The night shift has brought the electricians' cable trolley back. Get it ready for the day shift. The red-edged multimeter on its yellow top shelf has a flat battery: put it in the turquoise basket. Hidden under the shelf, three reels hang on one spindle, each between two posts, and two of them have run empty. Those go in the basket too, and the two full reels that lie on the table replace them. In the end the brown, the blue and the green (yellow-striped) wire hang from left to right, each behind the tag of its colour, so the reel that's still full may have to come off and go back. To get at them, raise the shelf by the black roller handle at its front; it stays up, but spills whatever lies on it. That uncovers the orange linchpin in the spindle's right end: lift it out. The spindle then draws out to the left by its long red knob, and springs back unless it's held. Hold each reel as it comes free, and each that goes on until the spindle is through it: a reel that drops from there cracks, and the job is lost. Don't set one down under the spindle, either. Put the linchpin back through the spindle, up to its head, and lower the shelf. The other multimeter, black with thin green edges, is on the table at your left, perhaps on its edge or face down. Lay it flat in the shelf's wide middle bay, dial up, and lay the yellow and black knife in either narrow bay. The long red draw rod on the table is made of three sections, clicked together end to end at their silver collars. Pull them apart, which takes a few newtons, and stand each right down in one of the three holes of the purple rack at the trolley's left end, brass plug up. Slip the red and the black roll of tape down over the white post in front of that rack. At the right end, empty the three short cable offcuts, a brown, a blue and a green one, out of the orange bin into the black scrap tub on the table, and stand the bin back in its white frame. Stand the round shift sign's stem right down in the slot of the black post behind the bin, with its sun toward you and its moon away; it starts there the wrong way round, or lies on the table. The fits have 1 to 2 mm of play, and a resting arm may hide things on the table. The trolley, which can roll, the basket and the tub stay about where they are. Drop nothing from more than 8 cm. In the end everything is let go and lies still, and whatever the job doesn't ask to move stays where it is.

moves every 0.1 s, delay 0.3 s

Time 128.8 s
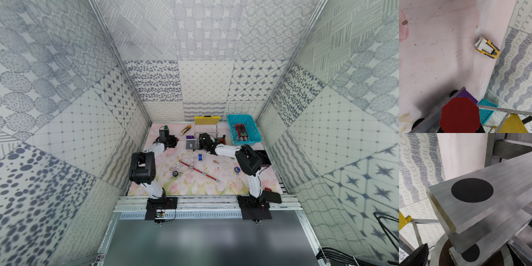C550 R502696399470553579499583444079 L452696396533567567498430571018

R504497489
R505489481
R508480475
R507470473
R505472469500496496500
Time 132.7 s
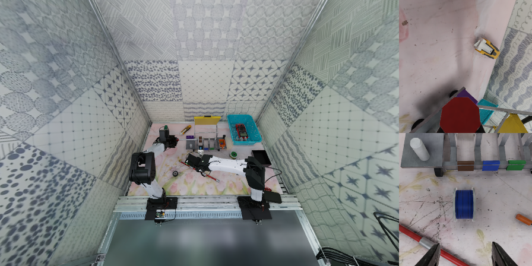C550 R502696347500579561600499501054 L451696396532567567498429571018

R491513513500499504500
R490511510500498504500
R492508507500499504500
R493508506499499503500
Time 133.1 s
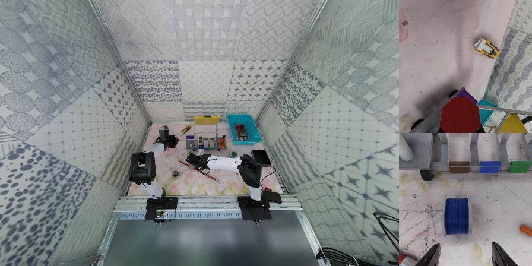C550 R503703354503579561600496500054 L451696396532567567498429571018

R494508506499499503500
R494508506499499503500
R494508506499499504500
R494509505499499504500
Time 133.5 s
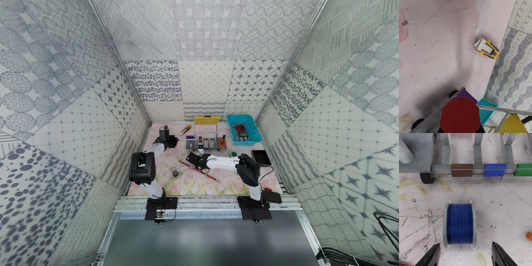C550 R503706356503578562600497500054 L451696396532567567498429571018

R494509505498499503500
R493507503498498503500
R493505502498498503500
R492502501499498504500
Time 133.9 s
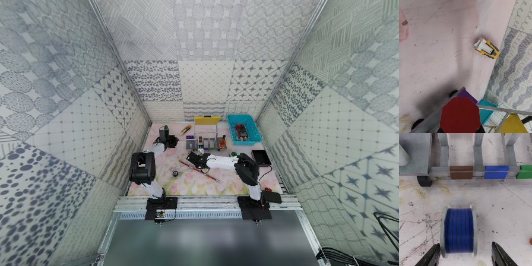C550 R503707358503578562600497500054 L451696396532567567498429571018

R493501500499499504500
R493502500498499504500
R494502499498499504500
R495502500498499503500
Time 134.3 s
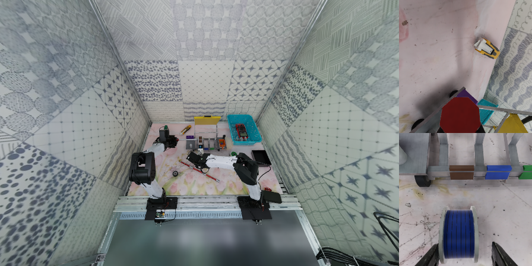C550 R503708358503578562600497500054 L451696396532567567498429571018

R497501500
hold
hold
hold
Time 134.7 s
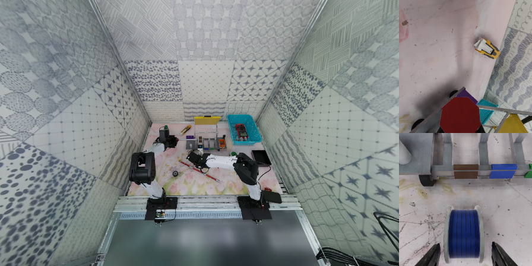C550 R501709358500579561600499501054 L451696396532567567498429571018

hold
hold
R500500500501500500492
R500500500501500500492
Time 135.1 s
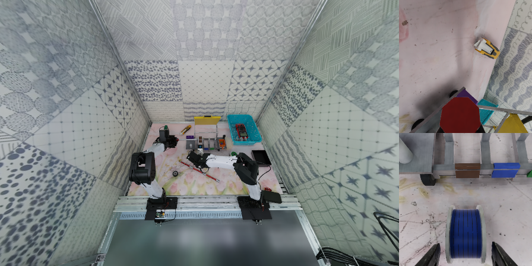C550 R501709358499579561600500501054 L451696396532567567498429571018

R500500500501500500484
R500499500500500500484
R500499500500500500484
R500499500500500500484
R500499500500500500492
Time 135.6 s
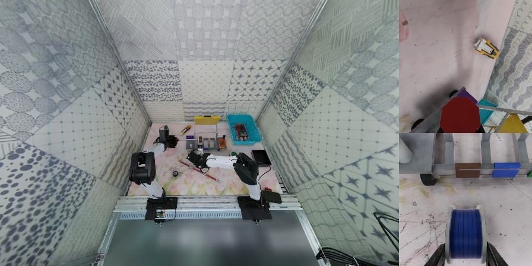C550 R501709358499579561600500501036 L451696396532567567498429571018

R500499500500500500492
R500486500500500500492
R501473500
R502457505501500499490
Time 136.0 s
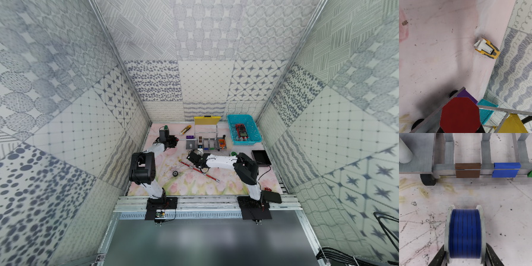C550 R501709358499579561600500501036 L451696396532567567498429571018

R502443510503500499490
R507426525506500498490
R516415537508500496490
R525413549510500492490
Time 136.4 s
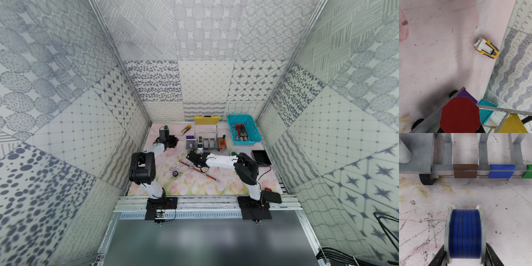C550 R501704358501580560600497502036 L451696396532567567498429571018

R531415555511500489490
R534432559512499485490
R534451563512498483490
R527489547508498483490
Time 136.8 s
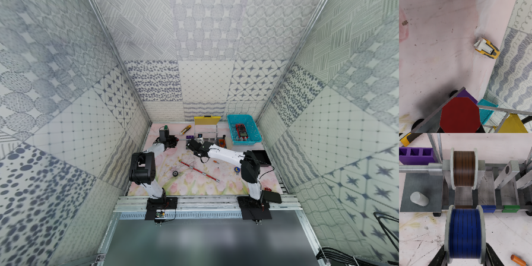C550 R504681373503576565600495501036 L451696396532567567498429571018

R518513531505498486490
R506512514504498491490
R497503507504498496490
R495493506505500500490
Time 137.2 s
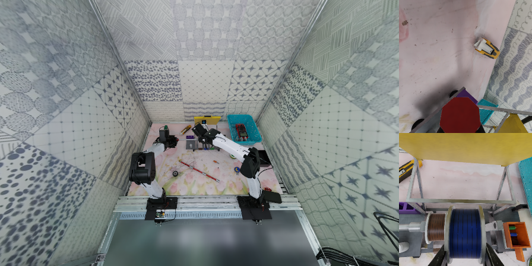C550 R515673390513569571598482500036 L451696396532567567498429571018

R496490505505500501490
R497491504505501501490
R497491504505501501490
R497497503504501501490
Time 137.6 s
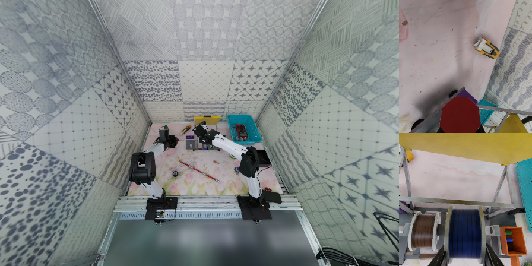C550 R515676391514569571598478502036 L451696396532567567498429571018

R497504502
R498511501
R500516499
R500516499
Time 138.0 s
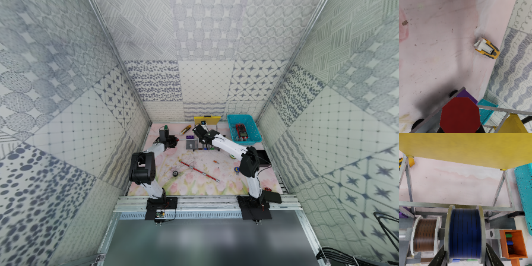C550 R514674392514566574598479501036 L451696396532567567498429571018

R499514500
R498512501
R498512501
R498509500
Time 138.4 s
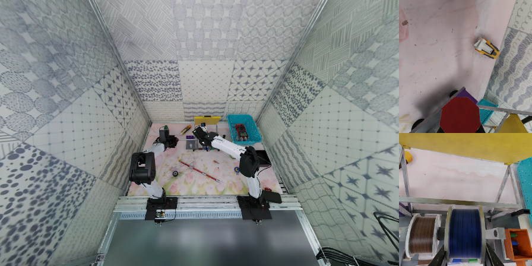C550 R514680391515566573597478501036 L451696396532567567498429571018

R499506500
R499502500
R499503499
R500503499
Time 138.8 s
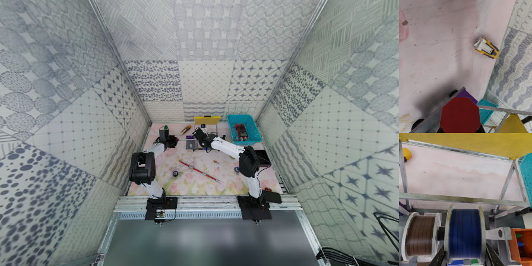C550 R514683392514566574598479501036 L451696396532567567498429571018

R500503499
R500503499
R500502499
R500502499
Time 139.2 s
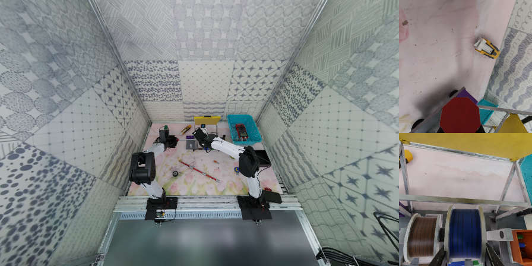C550 R514683392514566574598479501036 L451696396532567567498429571018

R500502499
R500502499
R501502499
hold
R496503498499499500490
R492503496499498501490
R488504496499497501490
R486505495499497502490
R489504498499498502490
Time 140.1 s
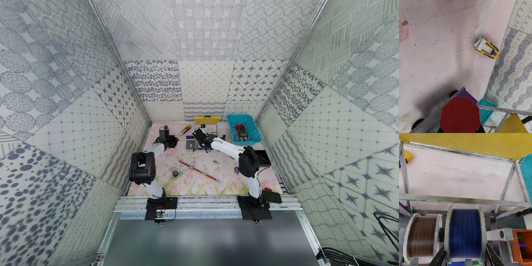C550 R513683392514565575598479500036 L451696396532567567498429571018

R490502499499498503490
R493503499499498506490
R496503500499498508490
R498506501499498511490
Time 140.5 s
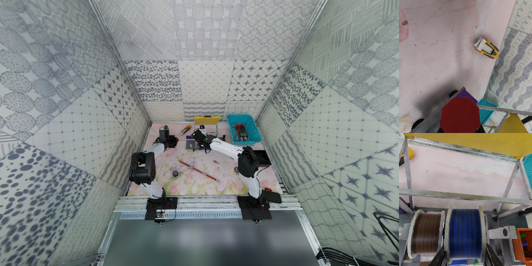C550 R512684391514565575597477501036 L451696396532567567498429571018

R499505502500498514490
R500508501499498516490
R501510502498498516490
R499508502497498512490
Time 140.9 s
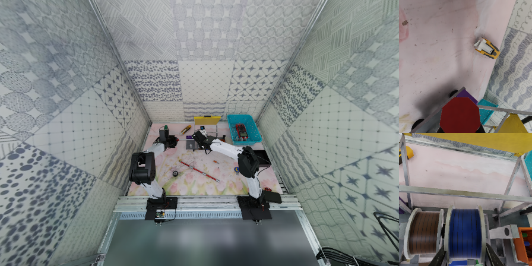C550 R513686391512564576598480501036 L451696396532567567498429571018

R499507502497498510490
R499505501498498509490
R500506500498498509490
R500503501498499509490
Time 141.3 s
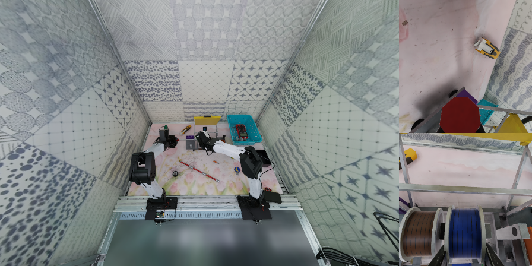C550 R514689391506565576599489501036 L451696396532567567498429571018

R500502501499499508490
R501499502500499508490
R500494503501500508490
R500489504501500507490
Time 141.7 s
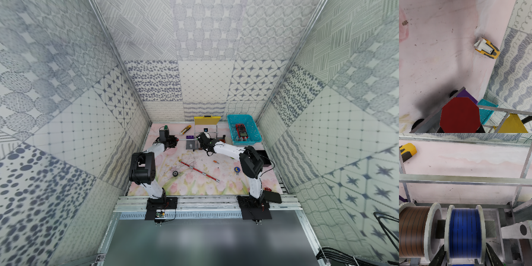C550 R514694390503567574600493502036 L451696395532567567498429571018

R500484505502500506490
R500484505502500506490
R500484505502501506490
R500483505503501506490
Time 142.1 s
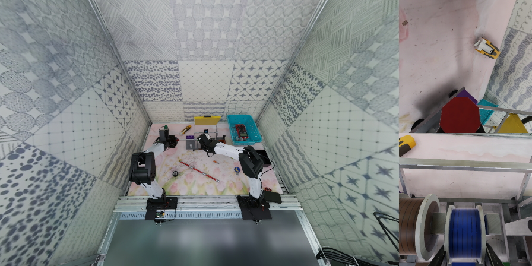C550 R515697390501568573600495503036 L451696395532567567498429571018

R499483505503501505490
R499485504503500504490
R499490502502500503490
R498495501
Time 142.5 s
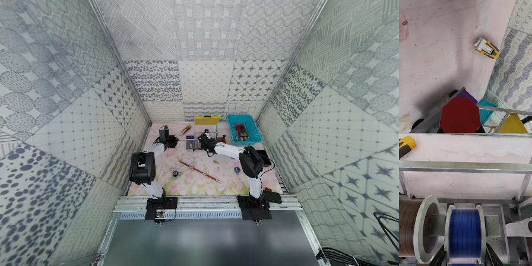C550 R515696391500568573600497502036 L451696395532567567498429571018

hold
R498501500
R498501500
R499501500
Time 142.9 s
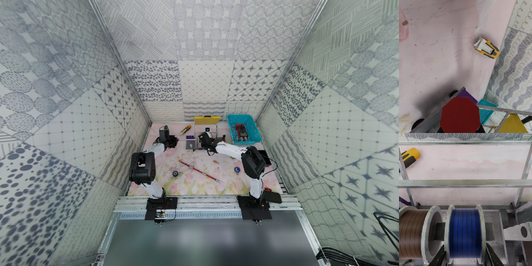C550 R515693391498567575600500502036 L451696395532567567498429571018

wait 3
L504500500
R499501501 L508500501
L512500500
L515500500
L517500501
L517500501
L513500501
R500502501 L509500501
